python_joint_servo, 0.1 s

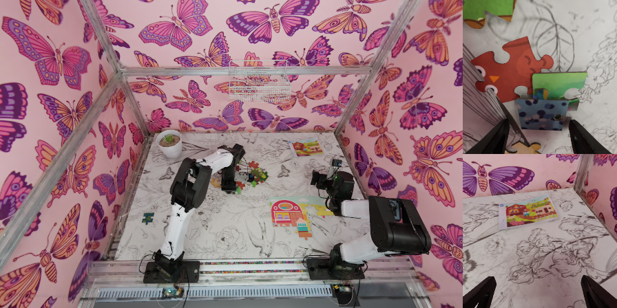R joints -8 87 21 41 0 2, 379 -357 94, 90 -13 -42, -16 -99 -3, 92. L joints -31 128 97 -59 -1 61, 365 90 15, 0 1 -100, -100 3 0, 65. Camera -137 90 879, 63 -1 -77, -2 -100 0
right.servo_j([-0.134, 1.510, 0.375, 0.707, 0.009, 0.028])
right.gripper.move(0.092)
left.servo_j([-0.533, 2.243, 1.698, -1.027, -0.011, 1.065])
left.gripper.move(0.065)

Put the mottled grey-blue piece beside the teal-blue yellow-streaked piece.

left.servo_j([-0.534, 2.244, 1.678, -1.012, -0.012, 1.062])
